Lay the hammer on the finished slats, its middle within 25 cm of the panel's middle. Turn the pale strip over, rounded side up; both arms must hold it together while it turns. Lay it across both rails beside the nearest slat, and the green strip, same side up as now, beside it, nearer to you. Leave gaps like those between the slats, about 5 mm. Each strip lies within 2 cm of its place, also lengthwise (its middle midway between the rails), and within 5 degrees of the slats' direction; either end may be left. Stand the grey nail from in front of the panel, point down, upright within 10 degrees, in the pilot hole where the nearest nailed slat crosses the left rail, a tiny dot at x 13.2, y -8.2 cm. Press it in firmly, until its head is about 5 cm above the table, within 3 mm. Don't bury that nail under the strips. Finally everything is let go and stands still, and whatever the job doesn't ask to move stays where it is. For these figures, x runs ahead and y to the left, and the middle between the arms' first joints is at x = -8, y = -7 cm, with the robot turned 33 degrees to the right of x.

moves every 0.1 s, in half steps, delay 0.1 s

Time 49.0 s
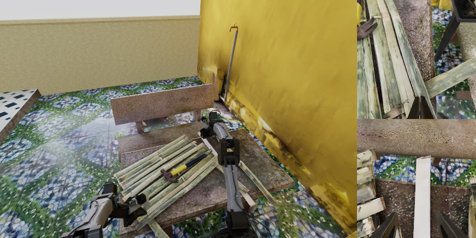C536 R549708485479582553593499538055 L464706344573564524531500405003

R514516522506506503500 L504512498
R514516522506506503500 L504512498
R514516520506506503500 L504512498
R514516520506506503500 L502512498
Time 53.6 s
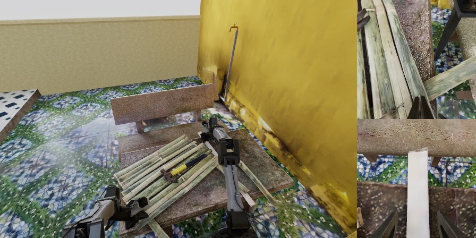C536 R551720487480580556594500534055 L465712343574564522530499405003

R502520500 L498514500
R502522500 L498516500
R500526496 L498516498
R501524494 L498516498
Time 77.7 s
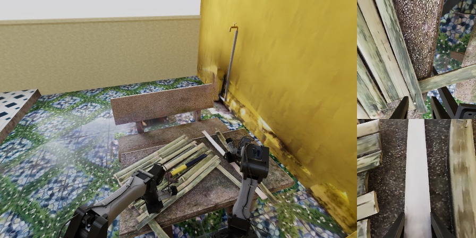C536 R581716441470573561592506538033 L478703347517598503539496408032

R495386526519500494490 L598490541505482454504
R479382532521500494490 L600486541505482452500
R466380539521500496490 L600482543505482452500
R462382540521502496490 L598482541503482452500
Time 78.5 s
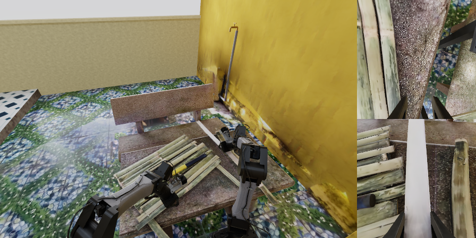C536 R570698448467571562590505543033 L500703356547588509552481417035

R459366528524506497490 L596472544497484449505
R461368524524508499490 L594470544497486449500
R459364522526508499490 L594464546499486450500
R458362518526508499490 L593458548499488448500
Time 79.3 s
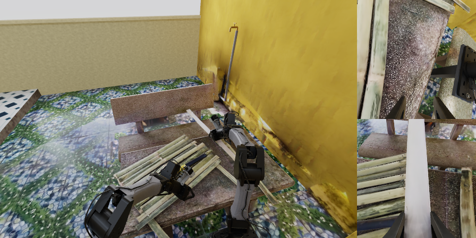C536 R553677452463567565589504546033 L519703367570570513556457430040

R458356500528508503490 L585440555501490448505
R456354493530508505490 L585436555502490446505
R459356492530508505490 L579434555501490448500
R461354488529508507490 L577432556501490448500
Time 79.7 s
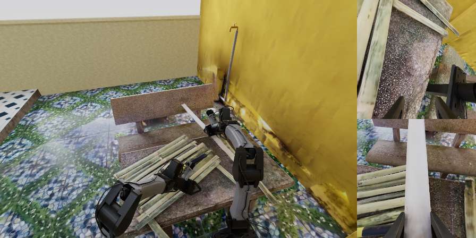C536 R544667452461564566588504547033 L528701374579559517555444437044

R461352486529510507490 L575428556502490446500
R463354484529510509490 L571426556503492448500
R462352476529510509490 L565424555503492448500
R463350472531508511490 L560422557504492446500
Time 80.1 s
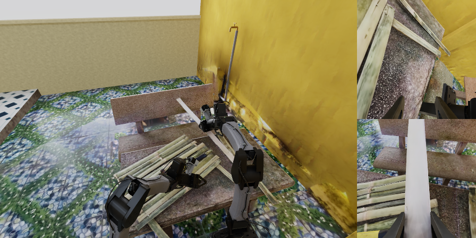C536 R535657450458561568587505549033 L535699383586546522550433445044

R467352470531508511490 L557422552503492448500
R470352465531508513490 L551420554505492448505
R470350461531510513490 L546416555506490446505
R474356461529510513490 L541414553507490448500
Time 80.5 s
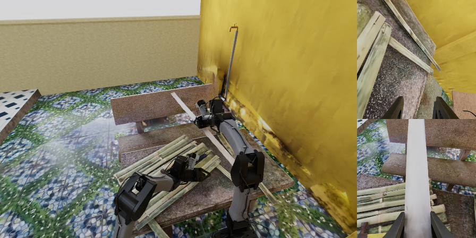C536 R527646446455557569586507551033 L542695392591531528541422452047

R474354457529510515490 L536412556508488447500
R477352453530510517490 L531408564508484445500
R488370461529510515490 L523414553509486451500
R490370459529510515490 L514410554509484449500
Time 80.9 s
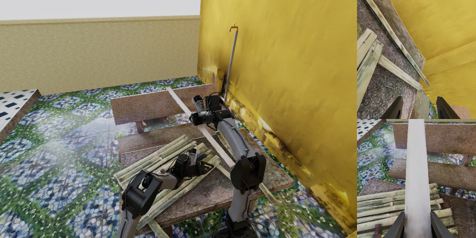C536 R520636440452553570585509552033 L547690400593515533529414458048

R490370457528510517490 L510402557508482445500
R489368453528510517490 L507392565511480437500
R491368451528508519490 L499392564509478435500
R499370452528508519490 L490390557509478433506
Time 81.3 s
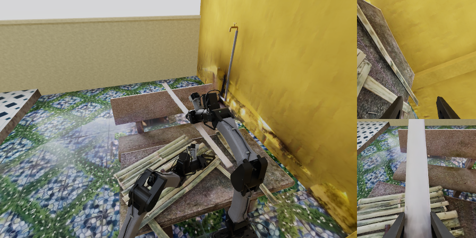C536 R515629435449550570584511553033 L550683410591497541515409461048

R503374456528510519490 L483386550509480431506
R506386462526510517490 L473384543512480429500
R510396467527510515490 L466384537512482429500
R517406476525510513490 L459388530512484429500
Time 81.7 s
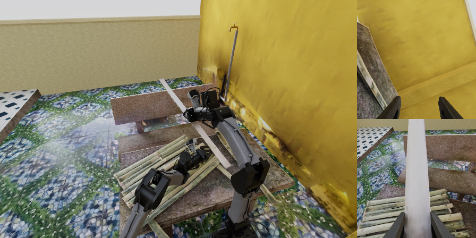C536 R512623431447547571583513554033 L550672420582475551495407463054

R520412480525512513490 L455392523512484429500
R518412484525512513490 L448396517512486429500
R518412486527510513490 L442402512512486429500
R518412484527510511490 L437406507512488429506
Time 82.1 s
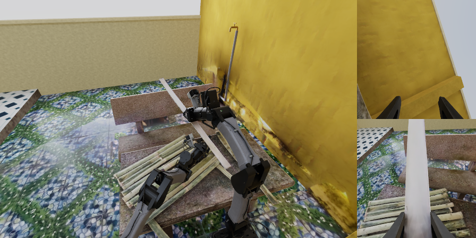C536 R512622430447547571583514554033 L546660427567454558474412460054

R518412486527510511490 L435410503512490429506
R518412486527510511490 L430416497511492431500
R518412486527510511490 L428422492511494431500
R518412486527510513490 L427428486511496431500
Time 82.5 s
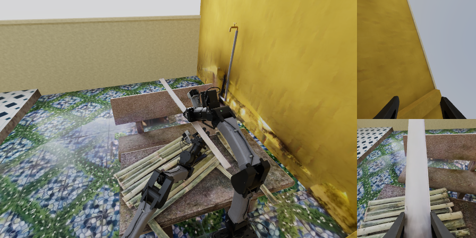C536 R512622430447547571584513553033 L539648431547436561453423456059

R518414486527510513490 L427436484511496431500
R516414486527508513490 L428444480511498433500
R516414486527508511490 L430452477511498433500
R513416489527508511490 L432460475511500437506
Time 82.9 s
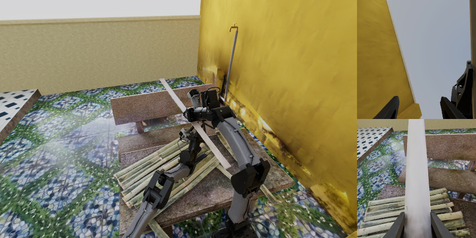C536 R512622430447547571584514553033 L529638432523424561436441451059

R513418491525508511490 L434466473510502439506
R508424499523508510490 L440476474510502445500
R503432506521508508490 L444482474509504449500
R497444514519508506490 L454490477509504457500
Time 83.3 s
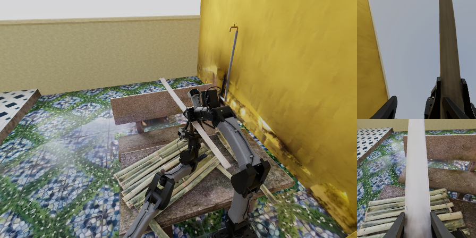C536 R512621429447546571584513553033 L521631431501419559424461448064

R494458521515508506490 L462496478508504463500
R495466524514508505490 L472502479507506471500
R500464522514508505490 L478506480507506475500
R500456518515508506490 L482506480508506477500
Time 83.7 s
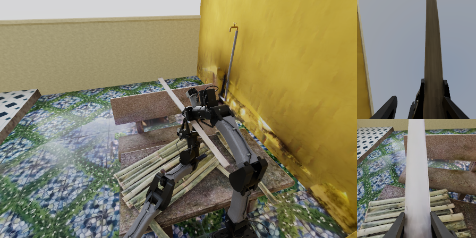C536 R510622431447548570583514554033 L515629430488420558420473446064

R500450516517508506490 L482502480508506479500
R501448514517508506490 L486500478510506481500
R501452514517508506490 L488504481508506481505
R500454516517508506490 L488500479510506481505
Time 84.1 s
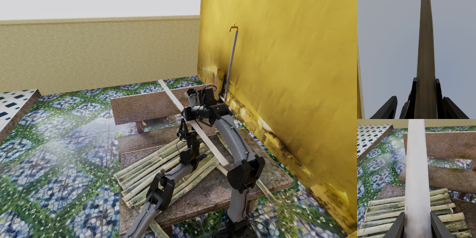C536 R509623433447549569583514554033 L512628429482421558418479446065

R503454514517508506490 L492504481510506485500
R503450512517510506490 L498510484509506491500
R505446509519510506490 L501514486507506493500
R505444509519508506490 L503514488507506495500
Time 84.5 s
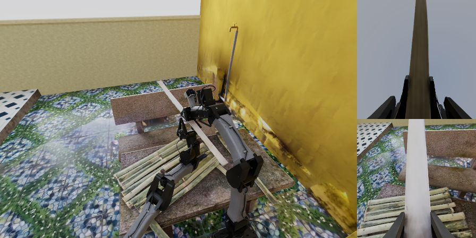C536 R509625434448551568583514553033 L511627428478421557417484446069

R507444509519508508490 L505514488507506495500
R507444509519508508490 L505514488506506497500
R507446509519508508490 L505514486506506497500
R507446509519508508490 L505514486506506497500
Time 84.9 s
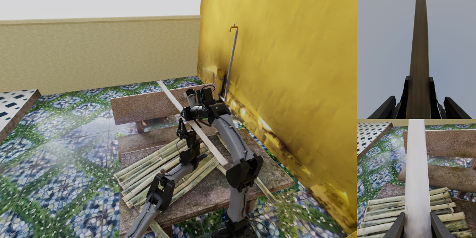C536 R509624433448551568583514553033 L510627429477421557417484446069

R507446509519508508490 L505514486506506497500
R507446509519508508490 L507514489506506497500
R507446509519508508490 L507514489506506497500
R507446509519508508490 L507514491506506499500
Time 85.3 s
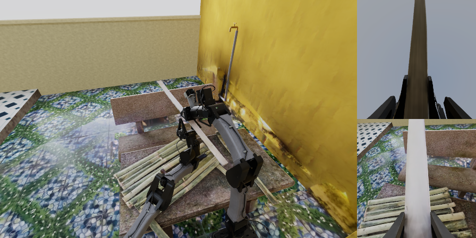C536 R509624433448551569584514553033 L510627428476421557417486446069

R505448509519508508490 L507516493504504498500
R501452506517506508490 L507516495
R502458502515504506490 L506516497
R500460500515502506490 L508516497
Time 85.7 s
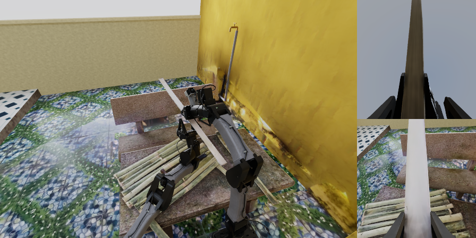C536 R509623435450549571585513551033 L510627427476421556417487446069

R500460500514502505490 L507514495
R500460500514500505490 L507512495
R500460500514500505490 L505508492504504498500
R500466500514500505490 L505508492504504498500
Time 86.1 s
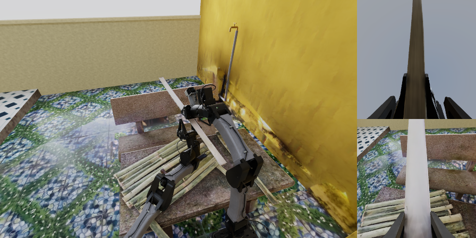C536 R510622435450548572585512551033 L510627428476421557417486446069

R498470500512500505490 L505508492504504498500
R498472500512500505490 L505508492504504498500
R498472500512500505490 L505508492504504498500
R498472500512500505490 L507510495
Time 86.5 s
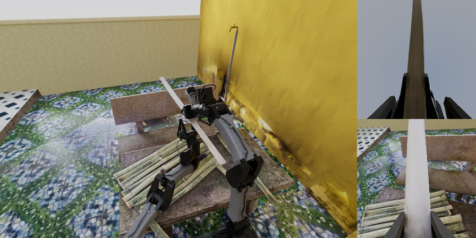C536 R510621435450548572585512551033 L510627427476421556417487446069

R498472500512500505490 L506510499
R498472500510500505490 L506510501
R500476498510500505490 L504508502
R500480496508500503490 L502504500
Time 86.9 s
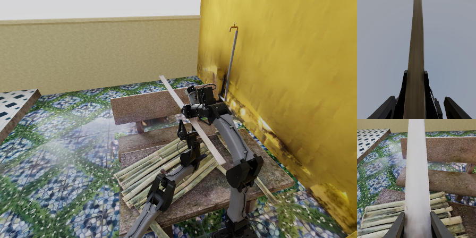C536 R509620435450546573585512551033 L511628427476421556416488447069

R500480496508500503490 L504504500
R500480496508500503490 L504504502
R500480496508500503490 L504504502
R500480496508500503490 L504504502
R500480496508500503490 L504504502
R500482496506500503490 L504504502
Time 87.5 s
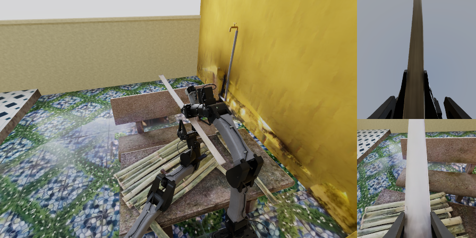C536 R509620435449546573585512551033 L511628427476420556416489447069

R500482496506500503490 L504504502
R503486494 L504504502
R503486494 L504504502
R503486494 L504504502
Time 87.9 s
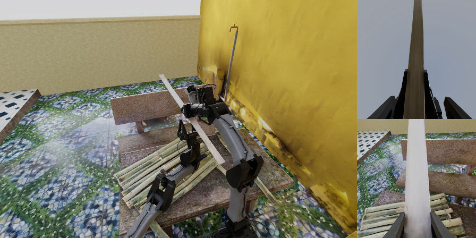C536 R509619435449545574585512551033 L511628427476420556416489447069

R503488494 L504504502
R503488494 L504504502
R503488494 L504504502
R500494496 L502502500
R498498500 L500500498
R493508505500500500490
R491514511498500498490 L500496498
R488522517496500498490 L497486494
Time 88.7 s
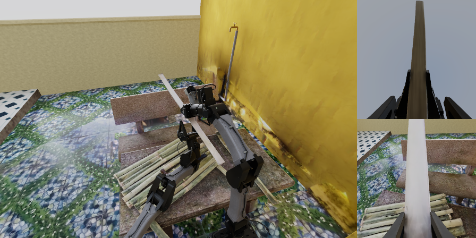C536 R509620436449545574585512552033 L511630427477421557416487447069

R485532525494500495490 L497484494
R483542532492500495490 L499486494
R480548536492500495490 L497484494
R483538530494500495490 L497484494
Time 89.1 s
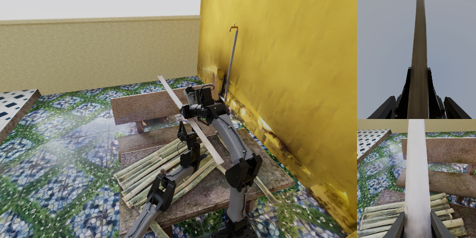C536 R507622437449546572585512552033 L511630427477421557416487447069

R485530527 L499484494
R485528525496500496490 L499484494
R485530527494500495490 L497482494
R485536529492500495490 L497482494
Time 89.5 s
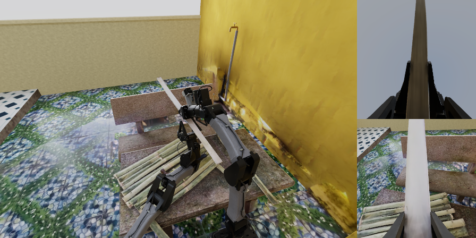C536 R506625439449548572585512552033 L511630427477421557416487447069

R487534527494500495490 L499482494
R490532521494500495490 L499482494
R492526517 L499482494
R490526517 L497482494
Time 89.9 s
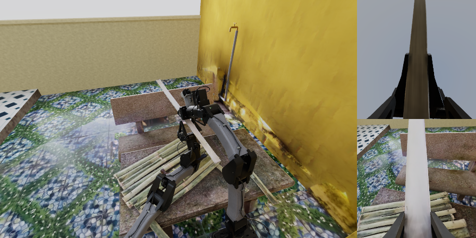C536 R505627441450549571585512552033 L511630427477421557416487447069

R490526517 L497482494
R492526517 L499484494
R492526517 L497482494
R492524517 L497482494
R492526517 L497482494
R492526517 L497482494
R492526517 L499482494
R492526517494500495490 L497482494
R492526517494500495490 L497480492
R492524517 L497480492
R495522514 L497480492
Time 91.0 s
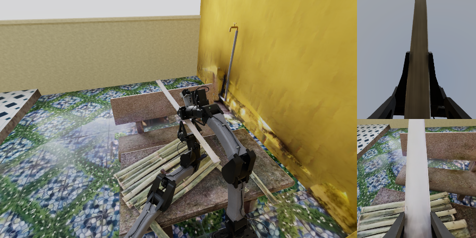C536 R504628441450550571585512552033 L511631427477421557416487447069

R497518512 L497480492
R497518510 L497480492
R497518510 L497478492
R497518510 L497478492
R497518510 L497478492
R497518510 L497478492
R497520508 L497478492
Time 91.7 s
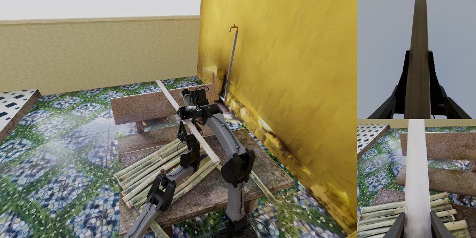C536 R504628442450550571585512552033 L511631427477421557416486447069

R500518504 L497478492
R500514500 L497478492
R502508498 L497478492
R502508498 L497478492
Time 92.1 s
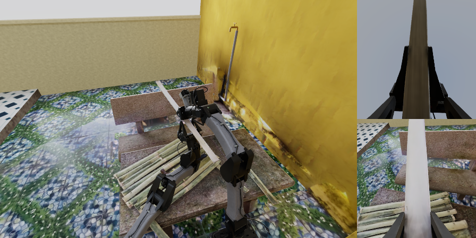C536 R503630443450551570585512551033 L511631427477421557416486447069

R500508498 L497478492
R500508498 L497480492
R502508498 L497480492
R500508498 L497480492
R500508498 L497480492
R500506498 L497480492
R500506498 L497480492
R500508498 L497480492
R500508498 L497482494
R500510498 L497484494
R500510498 L499486494
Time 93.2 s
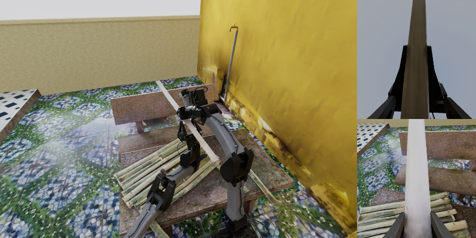C536 R503630443450550570585512551033 L511630427477421557416487447069

R500510498 L499486494
R500510498 L499486494
R500510498 L499486494
R500510498 L499486494
R500508498 L499486494
R500506498 L499486494
R500506500 L498488496
R500504500 L498490496
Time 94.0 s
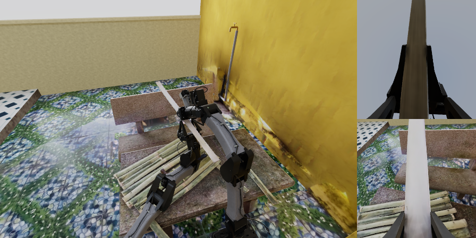C536 R503630443450551570585512551033 L511630427477421557416487447069

L498490496
L498490496
L498490496502500500460
L498490496502500500460
R498504500 L504492500500500504460
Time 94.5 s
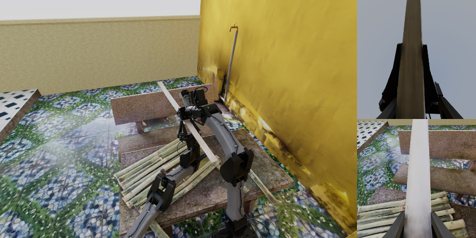C536 R504630443451551570585510552034 L510629426475421555415490448053

R498504500 L506492501499498506460
R498504498 L506492501499498506460
R498504498 L506492501
R498504500 L506492501
R500500504497500510490 L509492509499498512490
R501496510496500516490 L512490517498498518490
R501488524495500528490 L513486530497498530490
R498480534494500540490 L520480538495500544490
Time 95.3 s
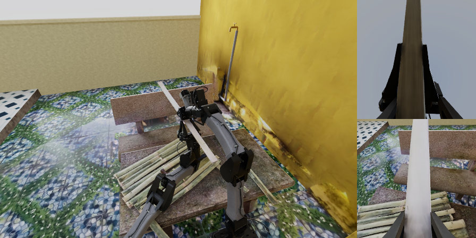C536 R504630443450551570585511552033 L510629426476420555415489448053

R495474546493498552490 L519478552492498553490
R490474553490498557490 L514480560492498559490
R486474557488496559490 L509480563489496563490
R482476558486494561490 L503482565487494563490
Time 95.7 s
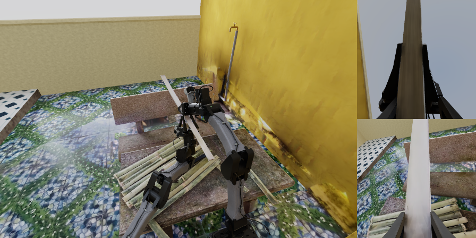C536 R505626450441541570581530551033 L511627433493418557419471449053

R476474556486494561490 L497482562485492563490
R472472551486492561490 L494480558485490563490
R467472549486492559490 L486482555485490563490
R465472547486492559490 L480482552488488561490
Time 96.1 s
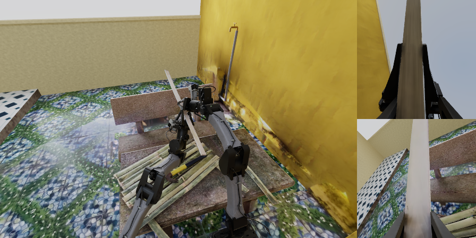C536 R503624459432528568569554547033 L509625442516424563430446453053

R457474544486490559490 L475488548488486561490
R456478540486490557490 L471492545488486561490
R452480535486490557490 L466494541488486561490
R448478531488490557490 L462494536488486559490
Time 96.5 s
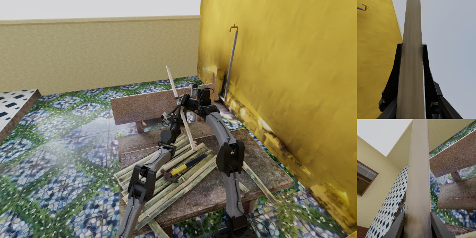C536 R499622467425513565551575544033 L505624450534436569449426456053

R443476522490488557490 L455496529492484559490
R442478518490488557490 L449498525492484559490
R440484514492488557490 L448504519494484560490
R440488512492490557490 L446508516494486560490
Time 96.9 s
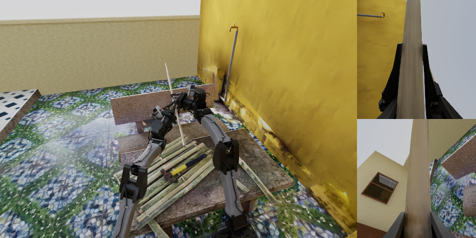C536 R491619471421496562527588540033 L497622454547452574472412460053

R443488508492490557490 L445510510494488560490
R443486502494492558490 L443510506496488560490
R446482494496492558490 L444506498498488560490
R451480489498494558490 L445504492500490560490
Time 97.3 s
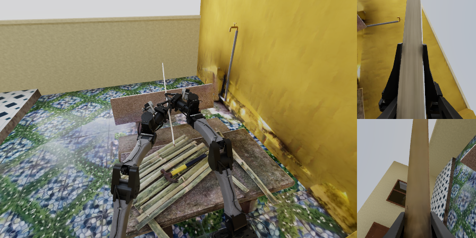C536 R481619472422479559501594535033 L488623456554470578498406466053

R456476483500494558490 L445502484501490562490
R458476479500496560490 L448502480503492563490
R465474474502496561490 L450500475503492563490
R471474471502498561490 L451500471505492563490
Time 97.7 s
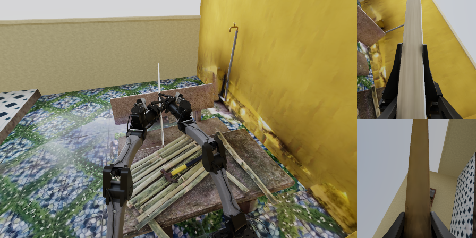C536 R471618470428461557474592531033 L478623453557488581525408469053

R476476465504498561490 L449500466505492563490
R478474459504498561490 L452498461507492563490
R485474456504498561490 L454498457507492565490
R489472453506500561490 L457496453509494563490
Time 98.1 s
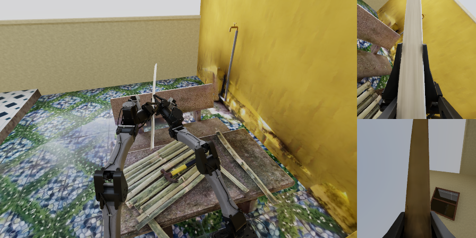C536 R464617464439443555449582528033 L469623448555505583550418472053

R495472449506500561490 L461494450509494563490
R499476448506500561490 L465494448509494563490
R506484446502500559490 L469500446507494563490
R508492447500500558490 L472504445505494563490
